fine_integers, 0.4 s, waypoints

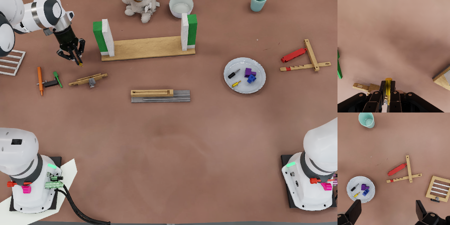R 564 -554 450, -4 0 -100, -6 -100 0, 89. L 490 407 57, -35 -20 -92, 60 -80 -5, 11. Camera -298 -1 1232, 41 1 -91, -1 -100 -1
56388,-55440,45038,31371,-975,-590,8920,48996,40656,5721,28375,9655,-6142,1108

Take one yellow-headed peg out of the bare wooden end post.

56389,-55442,45039,31370,-976,-590,8920,51513,42635,4721,28737,11069,-3289,0
